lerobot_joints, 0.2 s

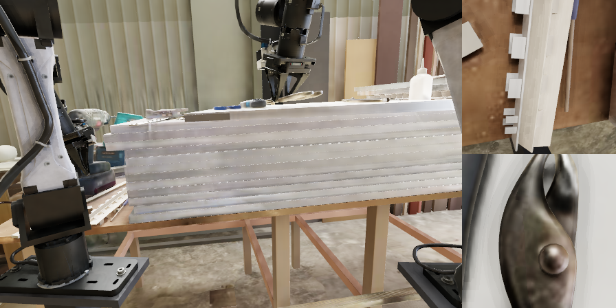R joints 43 108 124 -87 5 9, 300 -44 265, 29 17 -94, 55 -83 2, 33. L joints 40 82 63 -73 17 28, 203 419 121, 15 -24 -96, 19 -95 26, 13. Camera -305 11 253, 97 12 -20, 11 -99 -5
{"right_j1.pos": 43.1, "right_j2.pos": 107.9, "right_j3.pos": 123.5, "right_j4.pos": -86.6, "right_j5.pos": 4.8, "right_j6.pos": 9.0, "right_grip.pos": 36, "left_j1.pos": 40.0, "left_j2.pos": 82.4, "left_j3.pos": 63.2, "left_j4.pos": -73.4, "left_j5.pos": 16.5, "left_j6.pos": 28.4, "left_grip.pos": 14}

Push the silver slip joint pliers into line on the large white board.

{"right_j1.pos": 40.4, "right_j2.pos": 111.6, "right_j3.pos": 138.8, "right_j4.pos": -93.6, "right_j5.pos": 5.2, "right_j6.pos": 11.2, "right_grip.pos": 0, "left_j1.pos": 40.0, "left_j2.pos": 82.4, "left_j3.pos": 63.2, "left_j4.pos": -73.4, "left_j5.pos": 16.5, "left_j6.pos": 28.4, "left_grip.pos": 15}
